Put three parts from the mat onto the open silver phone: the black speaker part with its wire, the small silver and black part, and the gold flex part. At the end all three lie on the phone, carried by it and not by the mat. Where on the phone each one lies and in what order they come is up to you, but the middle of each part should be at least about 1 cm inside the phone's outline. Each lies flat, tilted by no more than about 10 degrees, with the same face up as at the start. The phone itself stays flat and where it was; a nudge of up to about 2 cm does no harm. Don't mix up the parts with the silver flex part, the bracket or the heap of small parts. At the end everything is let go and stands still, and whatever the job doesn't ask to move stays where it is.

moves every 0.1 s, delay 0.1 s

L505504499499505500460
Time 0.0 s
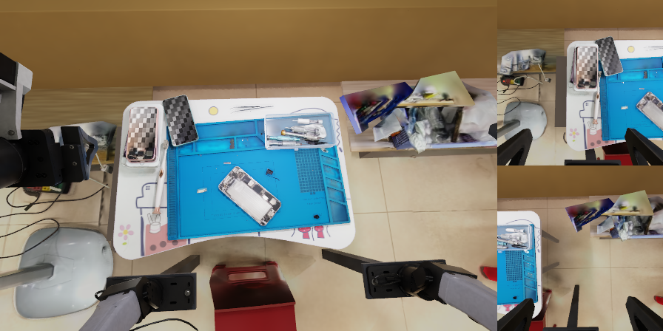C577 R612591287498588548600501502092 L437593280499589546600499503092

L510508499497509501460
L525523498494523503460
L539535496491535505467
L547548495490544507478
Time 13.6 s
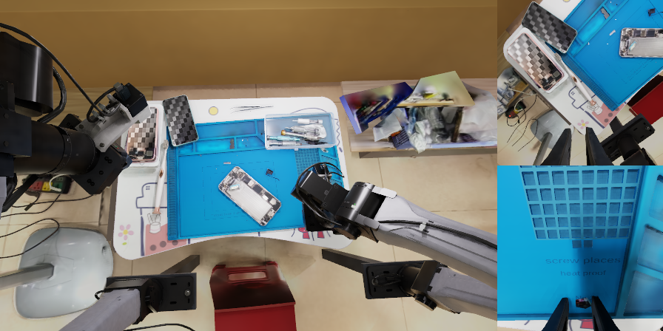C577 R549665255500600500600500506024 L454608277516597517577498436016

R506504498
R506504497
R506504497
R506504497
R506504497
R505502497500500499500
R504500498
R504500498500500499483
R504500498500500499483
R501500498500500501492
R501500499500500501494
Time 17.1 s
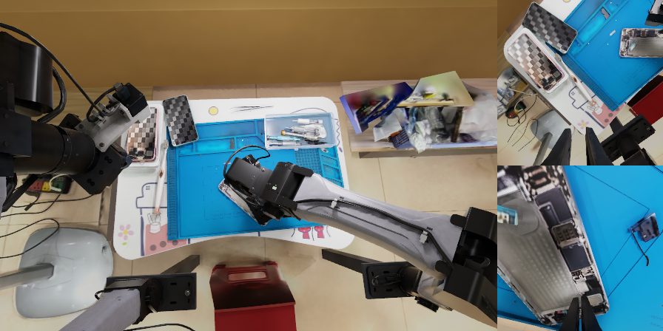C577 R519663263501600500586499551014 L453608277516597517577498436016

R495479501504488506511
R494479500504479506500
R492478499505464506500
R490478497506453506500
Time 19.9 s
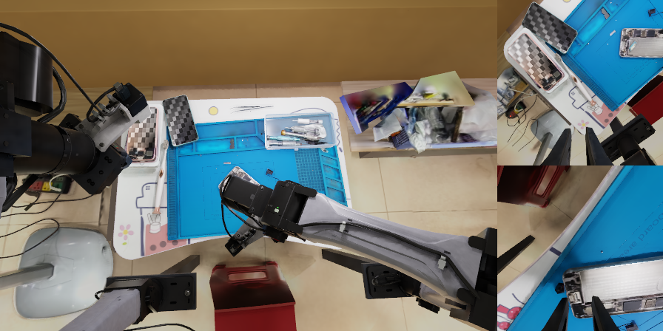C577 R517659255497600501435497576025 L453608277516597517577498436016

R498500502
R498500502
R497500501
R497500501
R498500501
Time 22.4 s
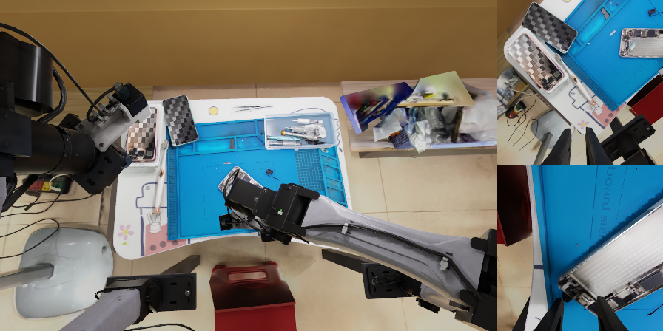C577 R519661254498600502501498600034 L453608277516597517577498436016

R508492496498560505500
R509496495498555503500
R508500495498545502500
R507500496498536501500
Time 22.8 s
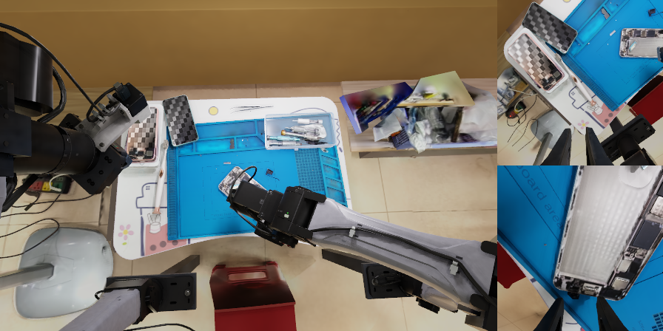C577 R521662253498600501552500585034 L453608277516597517577498436016

R505500496499524501500
R505501496499516501500
R506501496499509500500
R506501496499505500500
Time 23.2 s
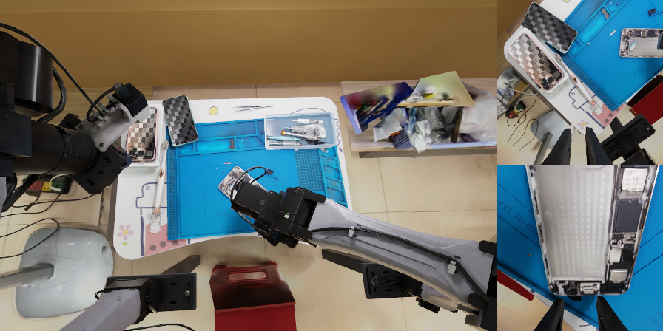C577 R521662254498600502568500574034 L453608277516597517577498436016

R505501496
R505501497
R505500496
R505500496
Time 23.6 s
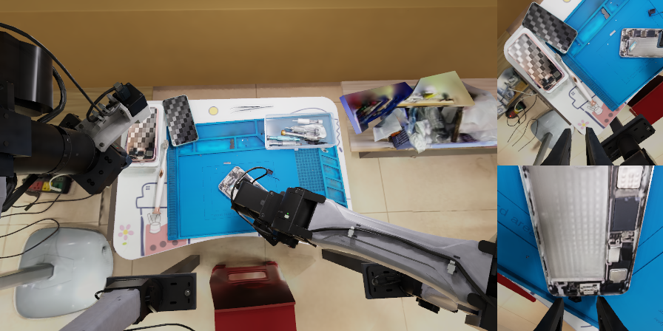C577 R521662254498600502569500572034 L453608277516597517577498436016

R505500496
R505500497
R504499497
R501497498
R499495500
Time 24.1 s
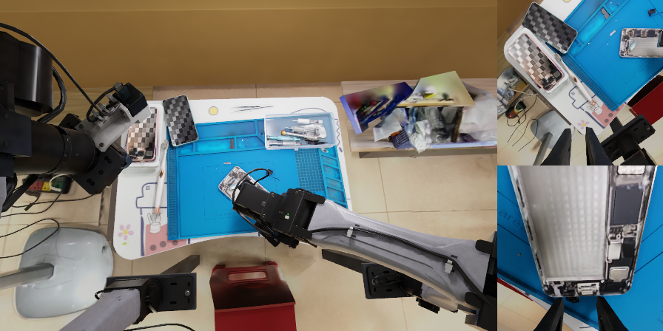C577 R523664253500600501569500572034 L453608277516597517577498436016

R498495500
R498495500
R499497500
hold
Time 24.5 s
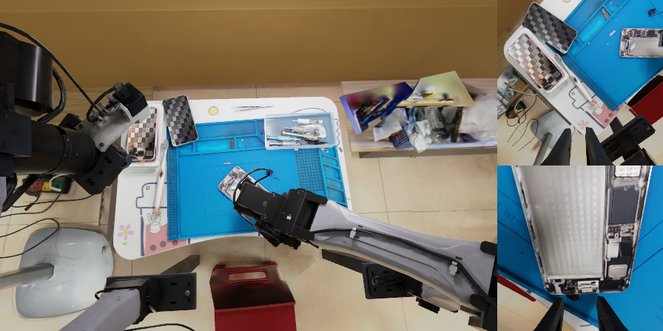C577 R522662253498600502570500572034 L453608277516597517577498436016

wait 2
R501503499499500499500
R501505499
R502507499499500497494
R502508499499500497494
R503510499498500497500
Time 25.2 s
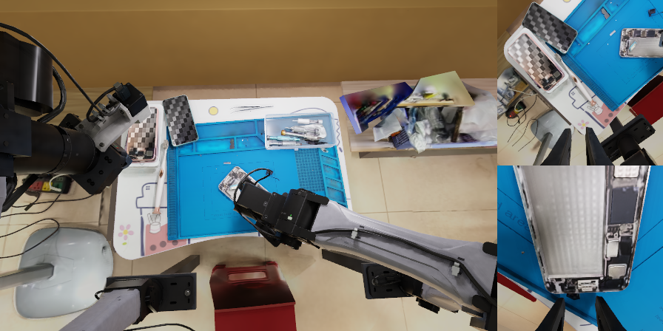C577 R522662253498600502570500572029 L453608277516597517577498436016

R503511498498500496500
R503512498498500496500
R504513498498500496500
R504513498498500496500
R504513498498500495500
R503513498498500496500
R503513498498500496500
R503511499498500496500
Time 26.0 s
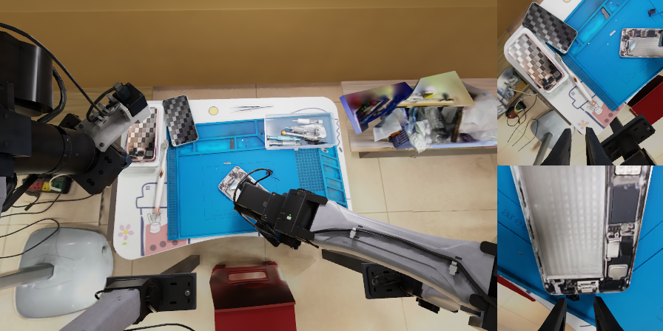C577 R523664253500600501570500572029 L453608277516597517577498436016

R502507499
R501504499
R501504499
R501504499
R501504499
R501503499
R500502500
R500502500500500499478
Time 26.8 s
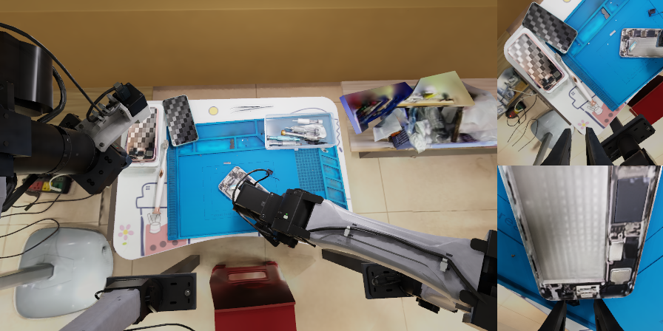C577 R523665253500600500570499572029 L453608277516597517577498436016

R500502500500500499478
R500502499499500499491
R500502499499500500495
R500502499499500500495
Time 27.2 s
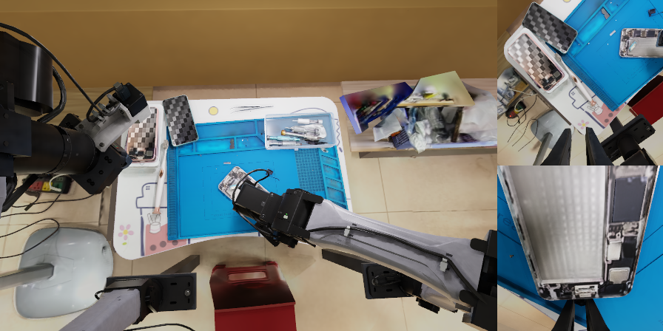C577 R523665253501600501570499572013 L453608277516597517577498436016

R500502499499500499495
R499495498500500502490
R499489498501500504490
R498483499502500505490
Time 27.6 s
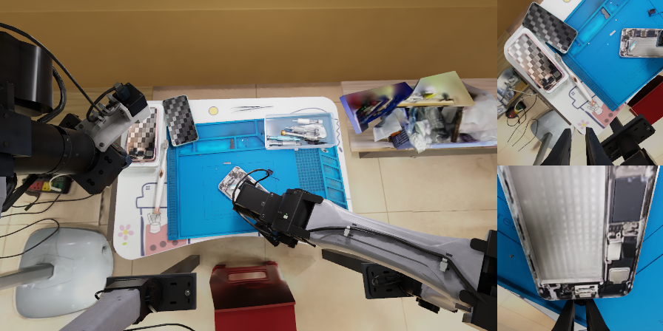C577 R523665253501600501570499572013 L453608277516597517577498436016

R496478499502500507490
R496478500502500507490
R495478501503500507490
R490478508503500506490
R485477516503500505490
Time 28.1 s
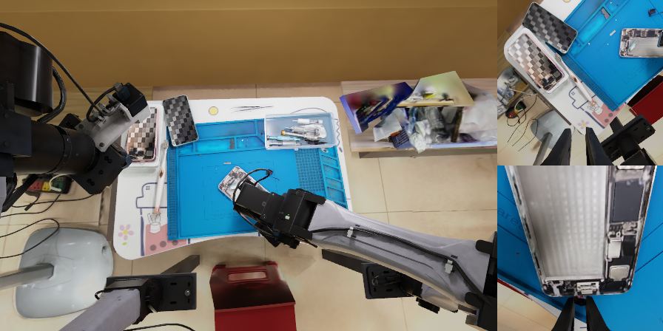C577 R523664253499600501570500572013 L453608277516597517577498436016

R479478522502500505490
R478482525501499502490
R490495520
R499502514498498495490
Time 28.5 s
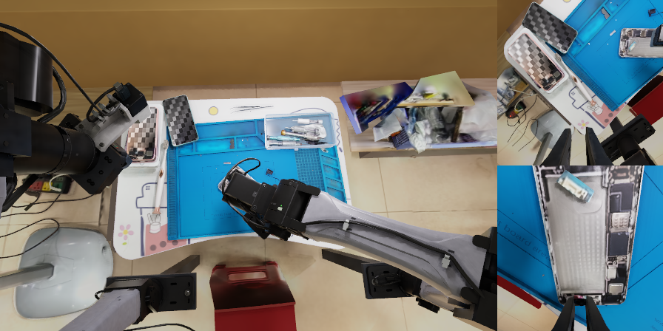C577 R514660259494600503570502571013 L453608277516597517577498436016

R505502506498498494490
R505500504498498496490
R506496503499498497490
R506496502
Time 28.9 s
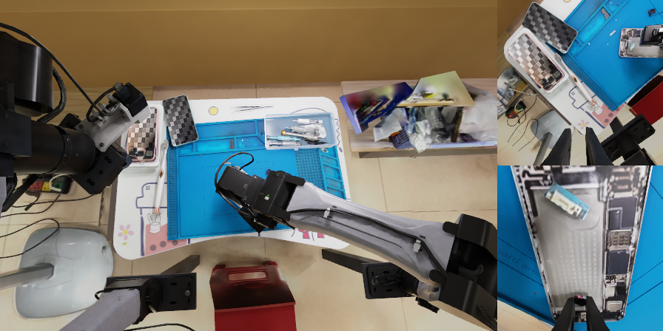C577 R514663260498600501570501571013 L453608277516597517577498436016

R506497502
R506498502499499497490
R506498502
R506498502
R506498502
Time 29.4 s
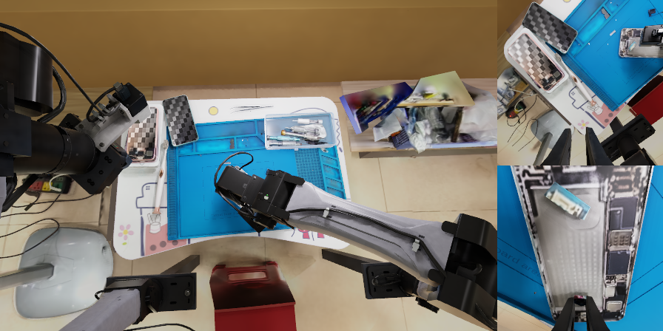C577 R514663260498600501570500571013 L453608277516597517577498436016

R506498502
R506498502
R506498502
R505498502
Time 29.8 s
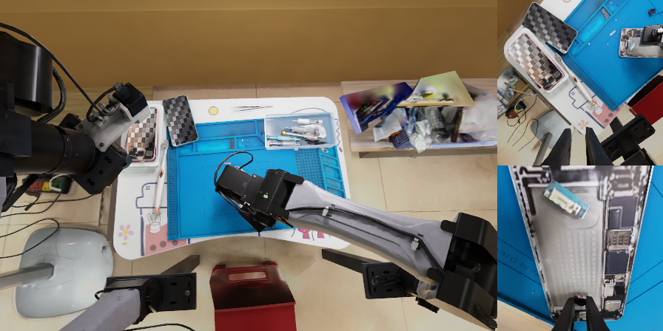C577 R515663260500600500569500572013 L453608277516597517577498436016

R502498501
R500498501
R499498501
R498498501
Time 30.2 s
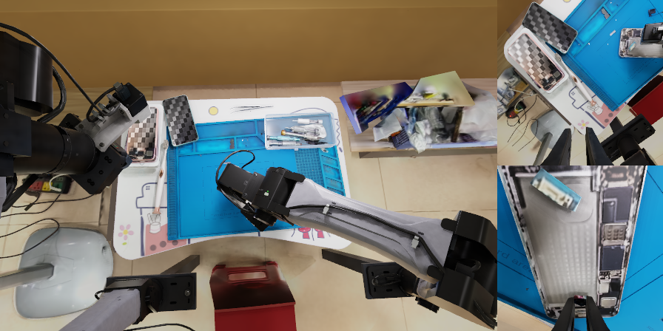C577 R516663260501600499569500572013 L453608277516597517577498436016

R497498501
R497498501
R497498501
R498498501
R498499500
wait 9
R499499501501500501514
R499499501501500501508
R499499501501500501505
hold
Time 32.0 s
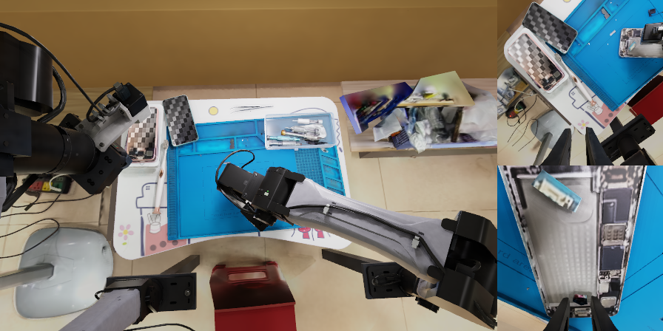C577 R516663260501600499569500572020 L453608277516597517577498436016

hold
hold
hold
R500493501501500502500
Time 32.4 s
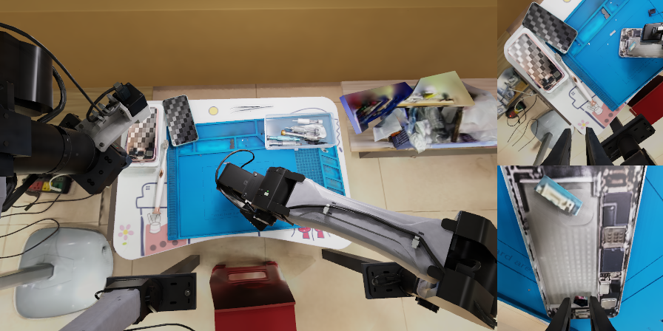C577 R515663261500600500569500572020 L453608277516597517577498436016

R499486502502500504500
R498479503503500505507
R497472504504499507507
R499476517504495506500
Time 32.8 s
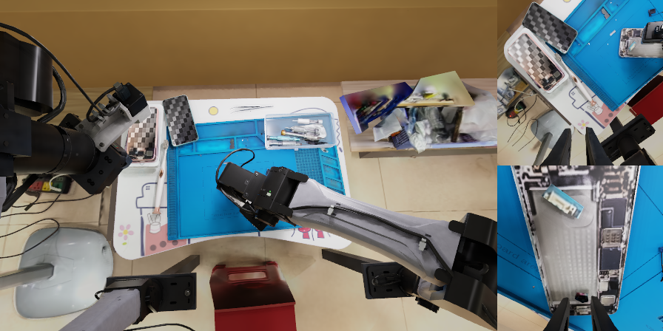C577 R514659261497600502569501572026 L453608277516597517577498436016

R503483530503490504500
R507494545503485501500
R507499553502482499500
R507508547500480496500
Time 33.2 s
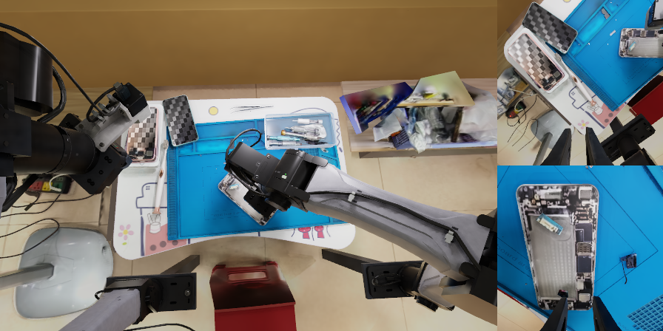C577 R515653274490599506563501577026 L453608277516597517577498436016

R510519536498480492500
R512521519496483491500
R512517509496487492500
R509512502496491494500
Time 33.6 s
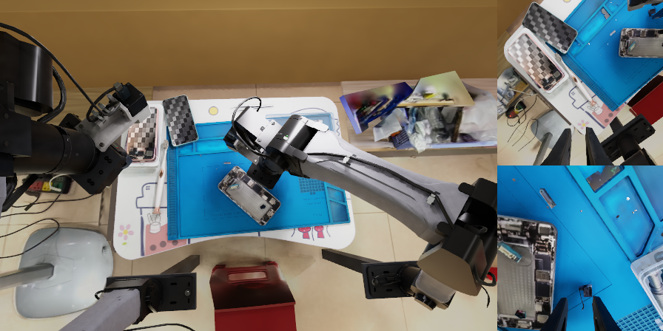C577 R516657284493600506552499586026 L453608277516597517577498436016

R507509499496495495500
R506509498497497495500
R506509498496498495500
R506509498496499495500
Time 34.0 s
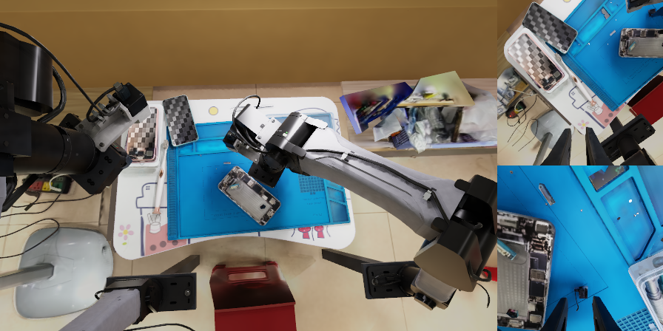C577 R517657285493600506549499587026 L453608277516597517577498436016

R506509498497499495500
R507509497497499496500
R507508497497499496500
R505505498498499497500
